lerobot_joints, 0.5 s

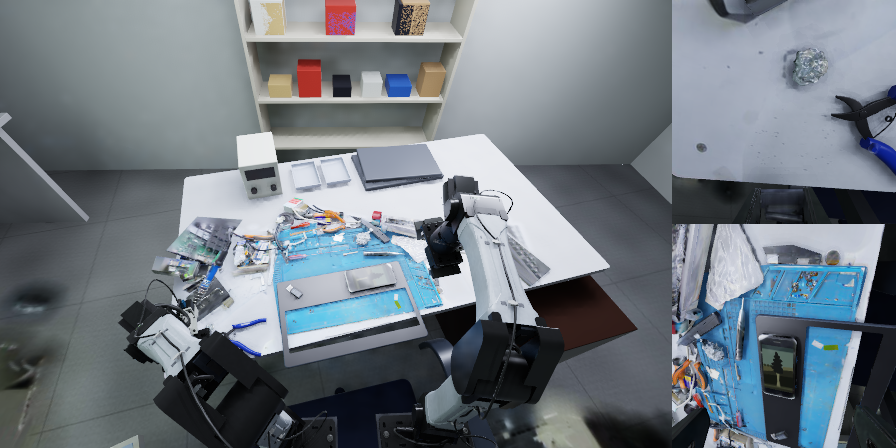R joints -9 95 93 -74 -6 71, 346 -189 195, 25 7 -96, -95 -17 -26, 91. L joints 56 90 55 -49 5 38, 174 372 46, 13 4 -99, 29 -96 0, 28. Camera -42 64 806, 63 -4 -78, -4 -100 2
{"right_j1.pos": -9.0, "right_j2.pos": 94.9, "right_j3.pos": 93.1, "right_j4.pos": -74.2, "right_j5.pos": -6.0, "right_j6.pos": 71.3, "right_grip.pos": 99, "left_j1.pos": 55.6, "left_j2.pos": 90.1, "left_j3.pos": 55.0, "left_j4.pos": -48.8, "left_j5.pos": 5.2, "left_j6.pos": 38.2, "left_grip.pos": 30}

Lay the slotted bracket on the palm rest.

{"right_j1.pos": -9.0, "right_j2.pos": 94.9, "right_j3.pos": 93.1, "right_j4.pos": -74.2, "right_j5.pos": -6.0, "right_j6.pos": 71.3, "right_grip.pos": 100, "left_j1.pos": 55.5, "left_j2.pos": 87.6, "left_j3.pos": 57.5, "left_j4.pos": -49.9, "left_j5.pos": 6.1, "left_j6.pos": 38.4, "left_grip.pos": 0}
